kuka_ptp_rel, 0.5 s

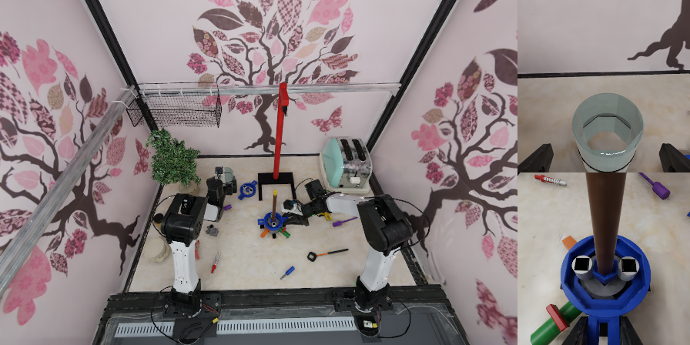R joints 21 108 58 -20 -50 -63, 302 -59 62, -4 80 -60, 100 5 0, 24. L joints -11 118 51 51 -7 -2, 520 221 90, 96 -7 -27, -7 -100 -1, 87. Camera -127 63 894, 65 -1 -76, -3 -100 -1

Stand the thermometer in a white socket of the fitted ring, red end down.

R: PTP_REL {A1 -0.03, A2 -0.04, A3 -0.03, A4 0.27, A5 -0.07, A6 -0.21}
R: GRIP(36.3)
L: PTP_REL {A1 -1.51, A2 -19.05, A3 0.44, A4 -45.87, A5 2.04, A6 -0.64}
L: GRIP(84.2)
